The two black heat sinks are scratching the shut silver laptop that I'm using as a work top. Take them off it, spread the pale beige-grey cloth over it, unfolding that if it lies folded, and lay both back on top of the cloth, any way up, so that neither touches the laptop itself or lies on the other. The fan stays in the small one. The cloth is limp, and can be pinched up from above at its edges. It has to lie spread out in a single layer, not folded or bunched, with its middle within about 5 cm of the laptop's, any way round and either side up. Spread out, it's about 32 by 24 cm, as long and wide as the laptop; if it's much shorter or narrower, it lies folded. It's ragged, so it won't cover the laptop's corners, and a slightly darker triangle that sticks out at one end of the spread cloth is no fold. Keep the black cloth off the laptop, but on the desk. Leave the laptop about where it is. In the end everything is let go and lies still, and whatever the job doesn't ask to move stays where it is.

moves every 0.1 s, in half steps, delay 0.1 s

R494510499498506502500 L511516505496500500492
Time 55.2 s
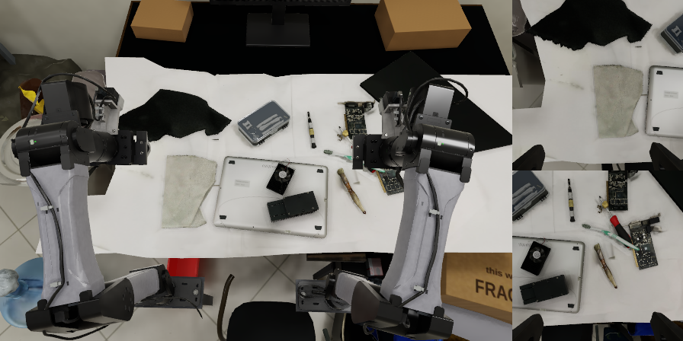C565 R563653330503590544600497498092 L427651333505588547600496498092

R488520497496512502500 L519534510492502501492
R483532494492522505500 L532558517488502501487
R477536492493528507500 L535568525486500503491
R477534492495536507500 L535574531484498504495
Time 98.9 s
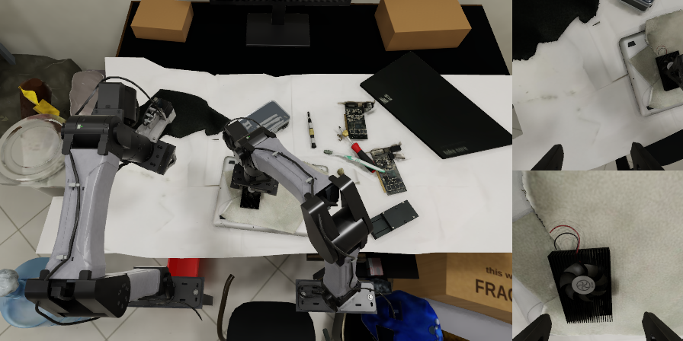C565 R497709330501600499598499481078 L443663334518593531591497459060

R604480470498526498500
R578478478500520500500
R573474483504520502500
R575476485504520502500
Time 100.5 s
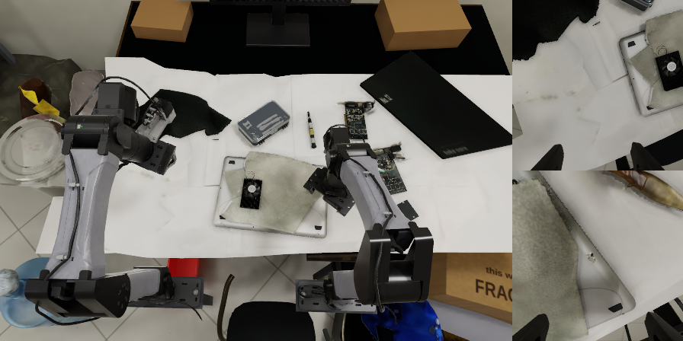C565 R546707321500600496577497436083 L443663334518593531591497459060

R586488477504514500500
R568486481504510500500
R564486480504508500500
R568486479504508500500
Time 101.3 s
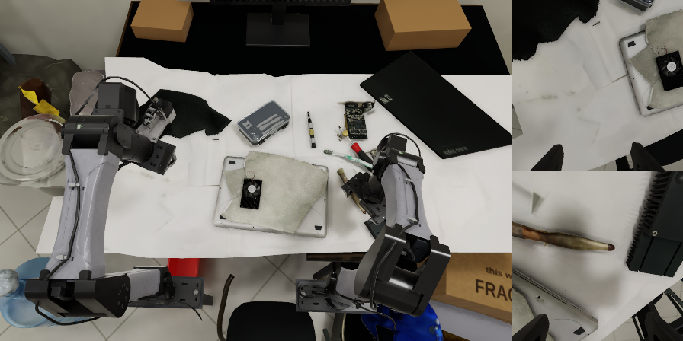C565 R569707316499600496561497421085 L443663334518593531591497459060

R584486480504514498500
R569486485504510498500
R562492494504506498500
R560494500506506497500
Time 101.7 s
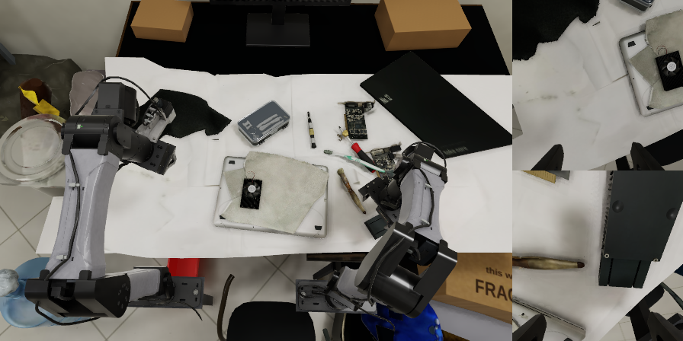C565 R580708312498600495553497415087 L443663334518593531591497459060

R562496502508508495500
R563496504508508495500
R553492507509504493500
R541490510507500493500
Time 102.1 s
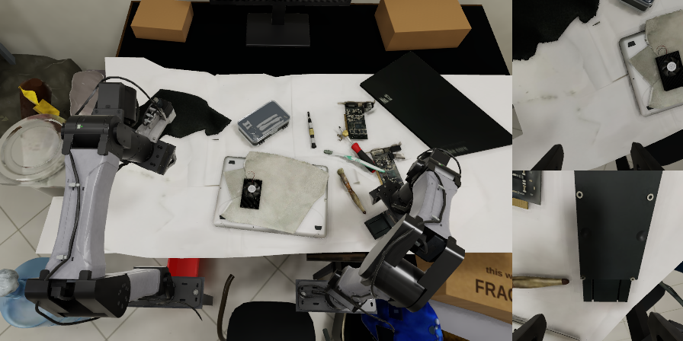C565 R587710310497600494547497412087 L443663334518593531591497459060

R535490511507500493500
R533490509508500495500
R535492509508502495500
R537492506507502493500
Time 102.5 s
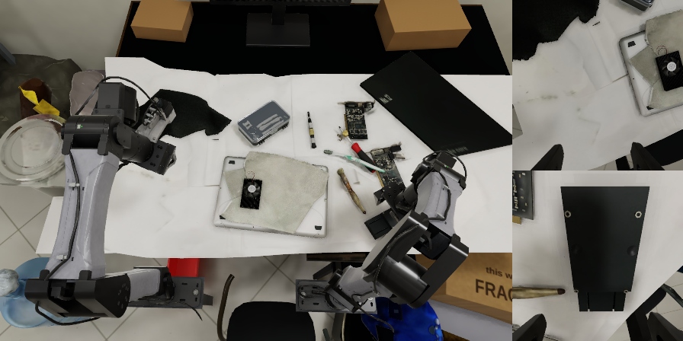C565 R589711310497600495545497411087 L443663334518593531591497459060

R535492509507502493500
R533492509507500493500
R529492509506500495500
R525488510506498495500
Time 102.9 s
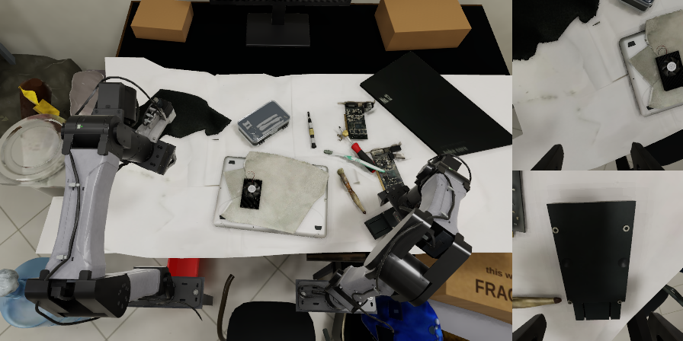C565 R592713310497600495542497409087 L443663334518593531591497459060

R521486510506496495500
R519482510507496493500
R519482510507496493500
R519482508507498493500
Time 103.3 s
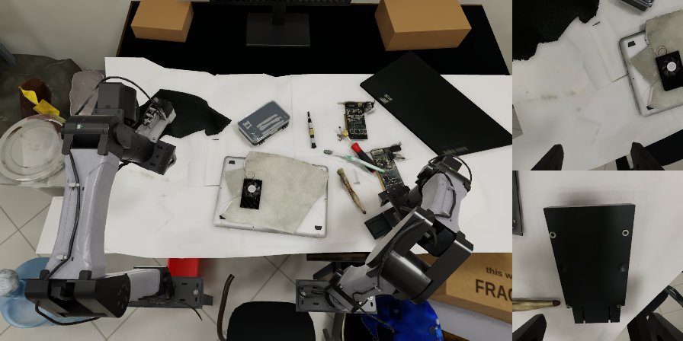C565 R592713310497600495543497410087 L443663334518593531591497459060

R517484508507498493500
R513486505506498495500
R506490503
R502492502
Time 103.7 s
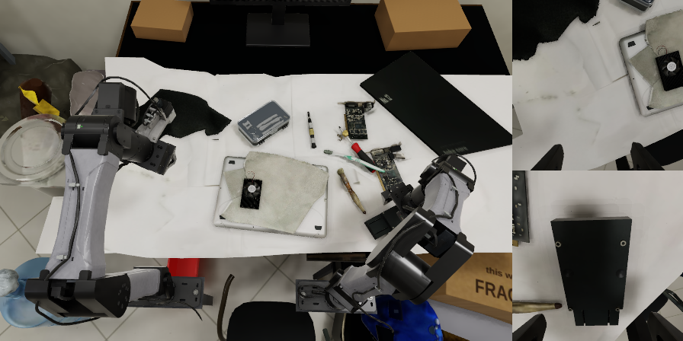C565 R594712311498600497544498410087 L443663334518593531591497459060

R500494502
R500494500
R500496500
hold
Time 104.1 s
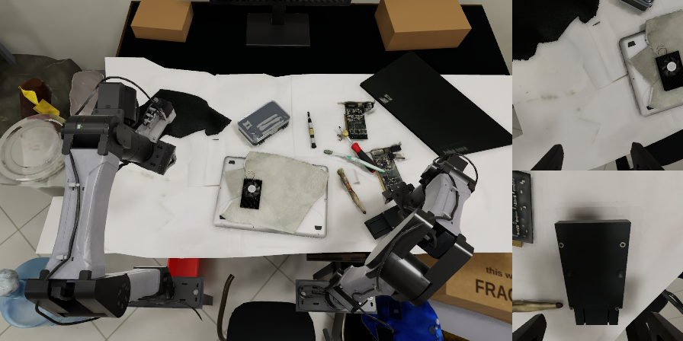C565 R594711311499600498544499410087 L443663334518593531591497459060

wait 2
R500510500
R500518502
R500532502
R498542500498498502500
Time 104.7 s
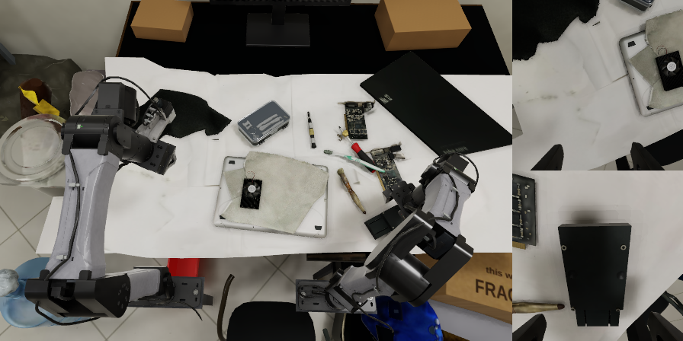C565 R595711312501600500544499410087 L443663334518593531591497459060

R494548497496498504500
R491550493493498507500
R489550491493498507500
R489552491493498507500
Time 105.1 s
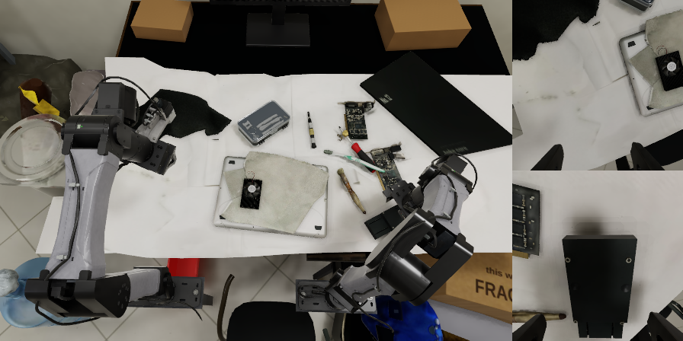C565 R596714313502600502544500410087 L443663334518593531591497459060

R487550489493498507500
R487546489491498507500
R487544487491498507500
R487546487491498509500
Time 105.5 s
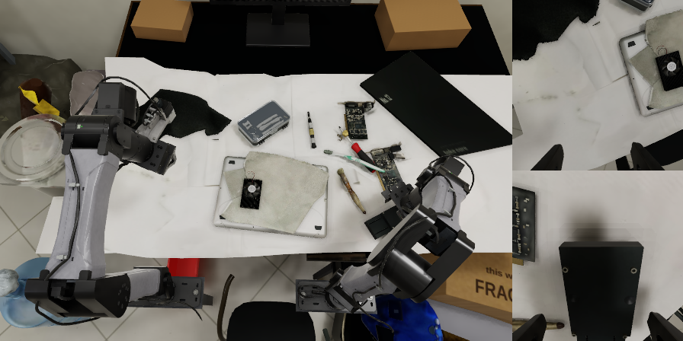C565 R597716314503600502544500410087 L443663334518593531591497459060

R485542485491498509500
R485538485491498509500
R485534485491498507500
R482532484491498507500
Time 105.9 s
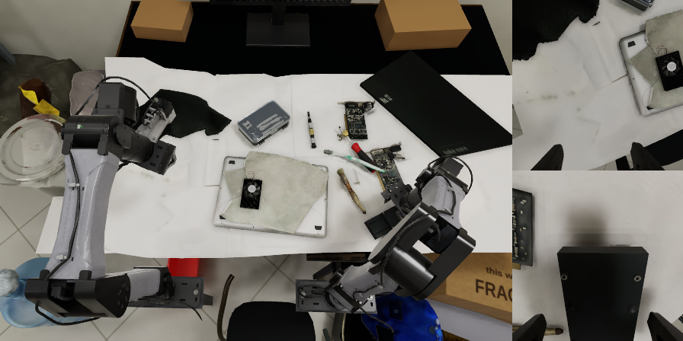C565 R597718314503600502545500411087 L443663334518593531591497459060

R482532484491500509500
R482532482491500509500
R485526485493500507460
R491514493494500505460
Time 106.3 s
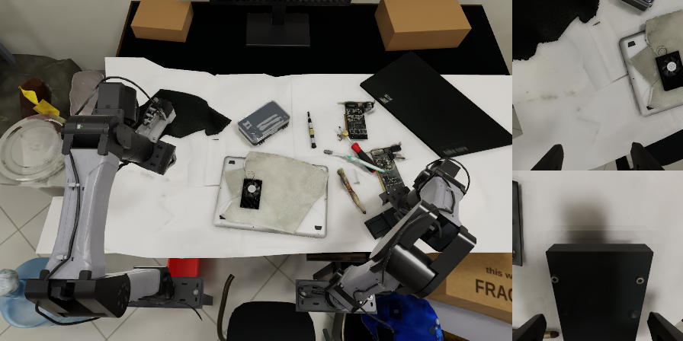C565 R595721312500600499545499411069 L443663334518593531591497459060

R496504498498500502472
R498502500500500500484
R500502500500500500484
R500502500498500500484
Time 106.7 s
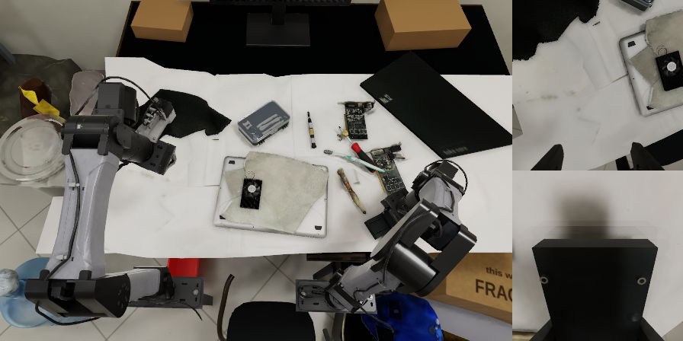C565 R595721312500600498545499411057 L443663334518593531591497459060

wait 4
R500494498
R500484498
R488460501500496500490
R476436504500490500490
R443414514500476500490
R418394526502464498490
R404406529504460498490
R406426523504464498490
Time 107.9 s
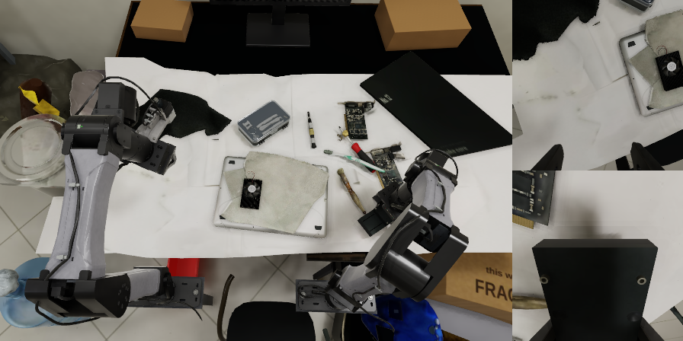C565 R584712316500600497559498420057 L443663334518593531591497459060

R409448513502468500490
R440460506502482500490
R440464508502484500490
R433468511504482500490
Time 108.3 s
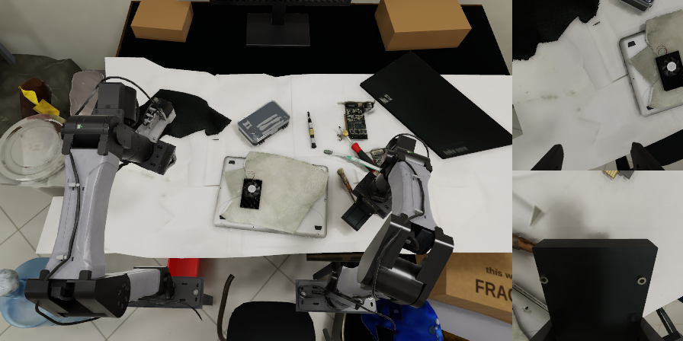C565 R573710318499600496572498431057 L443663334518593531591497459060

R415468518504478500490
R433468515506484499490
R437468512506486499490
R433468515506484499490
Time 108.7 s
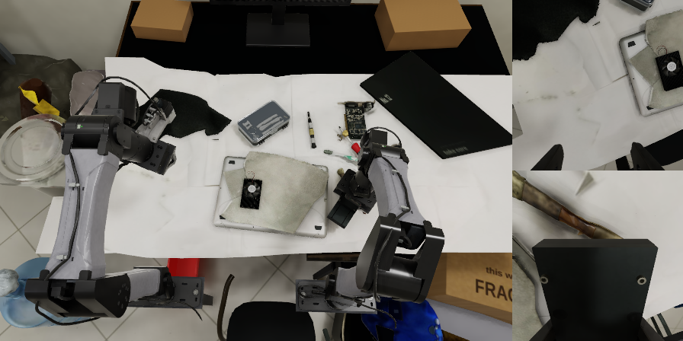C565 R561710321500600495581497442057 L443663334518593531591497459060

R418468520506478499490
R433468517506484499490
R438470520506486501490
R434472523504486502490
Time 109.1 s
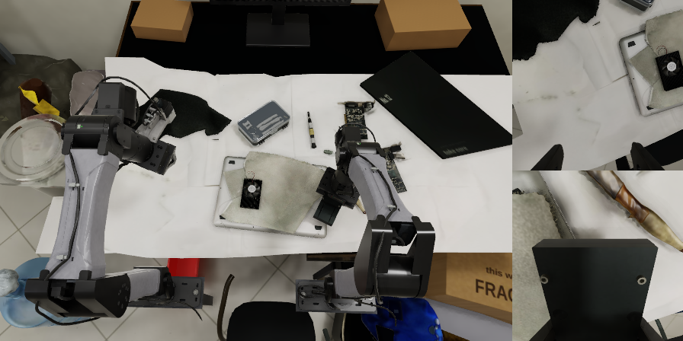C565 R550709323501600496589497454057 L443663334518593531591497459060

R418474526504480502490
R434476521504484502490
R436476520502484502490
R432476523502484502490
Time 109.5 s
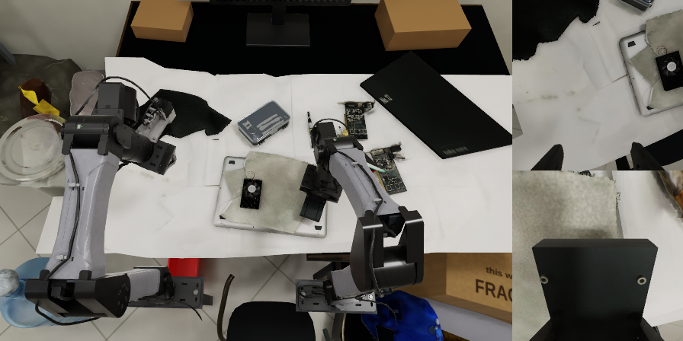C565 R539709325502600497594497466057 L443663334518593531591497459060

R417476530502478502490
R432476521504484502490
R435480518502484502490
R432482519502482502490
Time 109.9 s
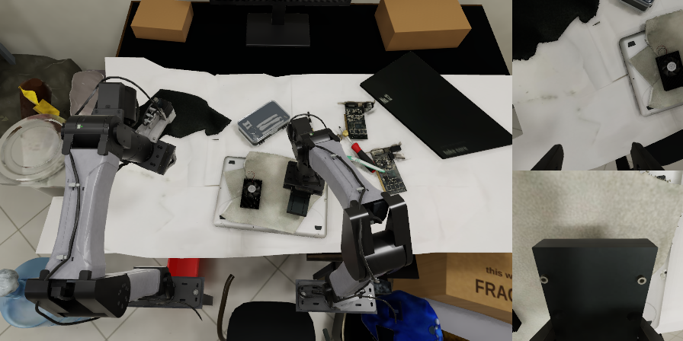C565 R528709329502600497598497479057 L443663334518593531591497459060

R430484521502482502490
R441498516502486502490
R461512512504492502490
R477522512504498504490
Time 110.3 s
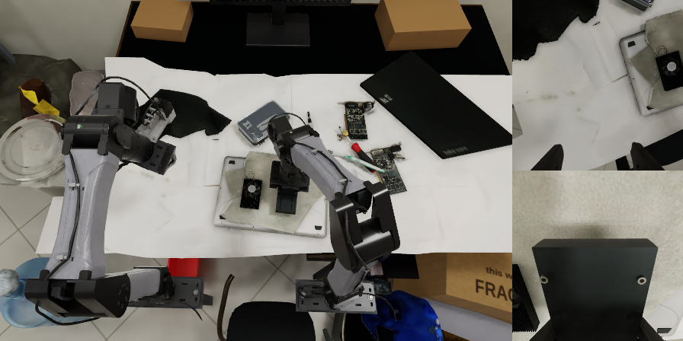C565 R519711330503600495599496489057 L443663334518593531591497459060

R483528514506500503490
R489522507506500503490
R492514503
R492506503
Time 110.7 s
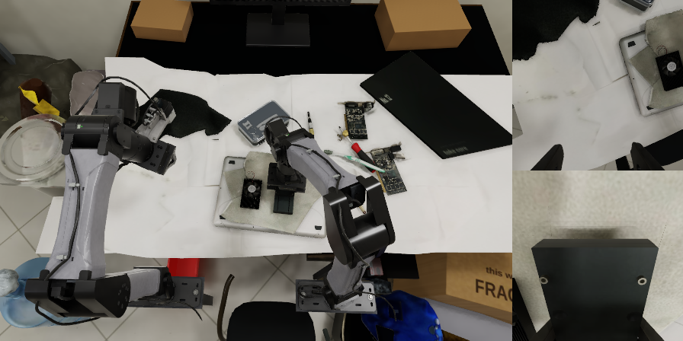C565 R518715332503600497599497489057 L443663334518593531591497459060

R492504501
R494504499
R494504499
R494504499
R494502499
R494502499500500502522
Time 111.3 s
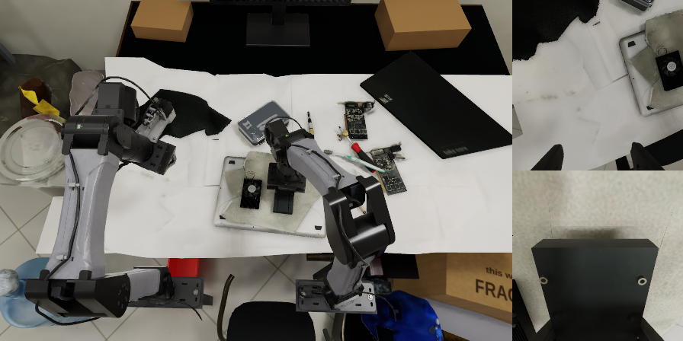C565 R518715332502600497599497489057 L443663334518593531591497459060

R494504497500500502522
R494502499500500502517
R496500496
R496498496
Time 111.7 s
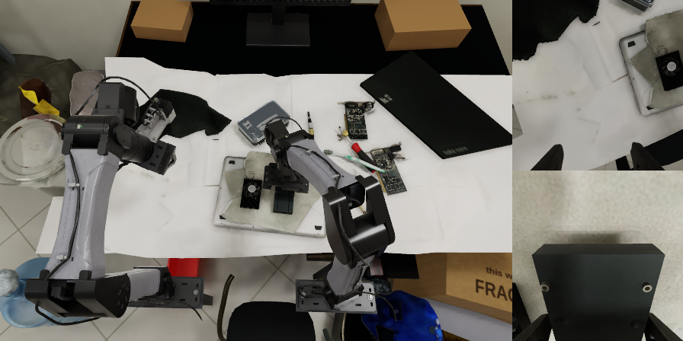C565 R517716332502600498599498489078 L443663334518593531591497459060

R496498496
R496486498
R498474498
R502448498
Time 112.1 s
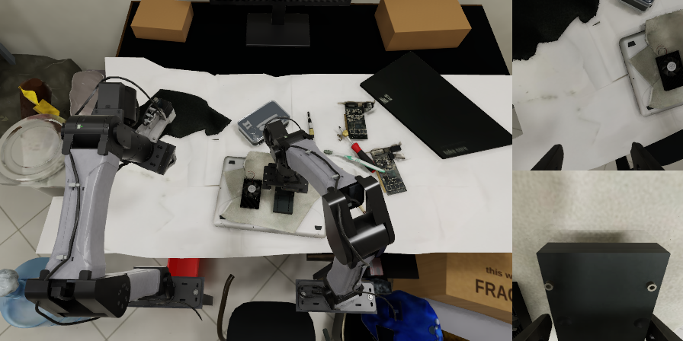C565 R517716332502600498599498490078 L443663334518593531591497459060

R506422497502502500500
R529400493508502501500
R557390482514502501500
R592384471518502498507
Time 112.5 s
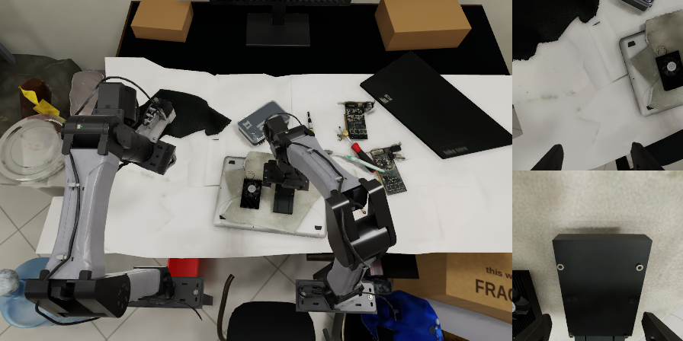C565 R518710332502600499599498490078 L443663334518593531591497459060

R617390466522500496507
R632406455519498492506
R634416449517494490500
R630420449517492490500
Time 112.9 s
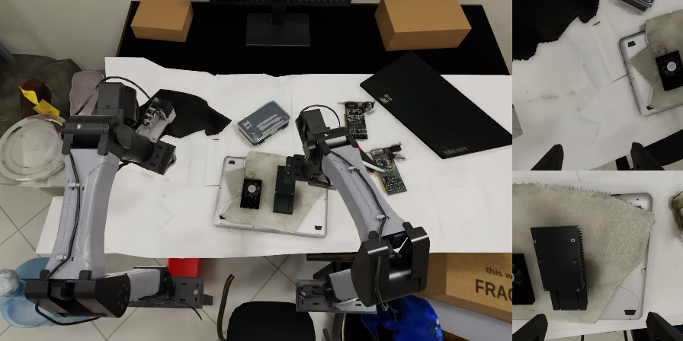C565 R536692329500599514599502484086 L443663334518593531591497459060

R624420452517490490500
R598436456513488491500
R569450463509486491500
R534466477506484495500
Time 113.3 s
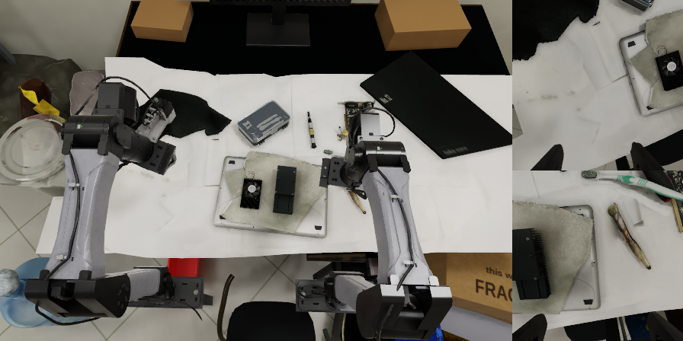C565 R554683324505598521598499483086 L443663334518593531591497459060

R515472486506486497500
R505474491508490499500
R503474494508494499500
R502474496508496501500
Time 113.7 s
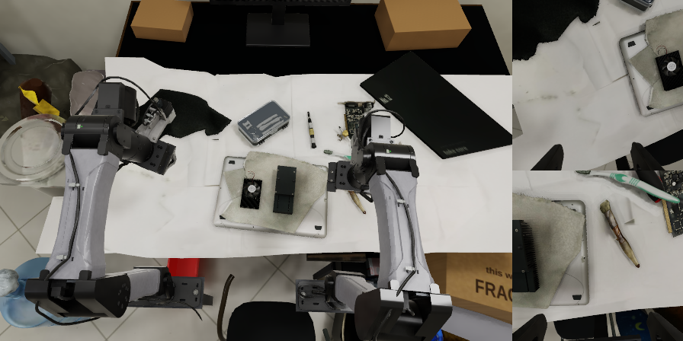C565 R555683323505598521599498488086 L443663334518593531591497459060

R502474496508498501500
R502476498508498501500
R500480500506498501500
R500488502
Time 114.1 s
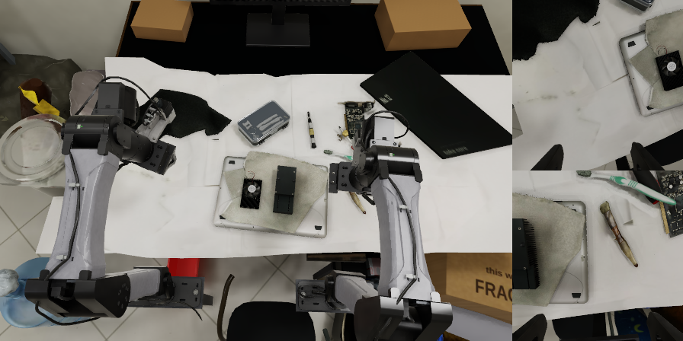C565 R556680322505597524599498489086 L443663334518593531591497459060

R498496502
hold
hold
hold
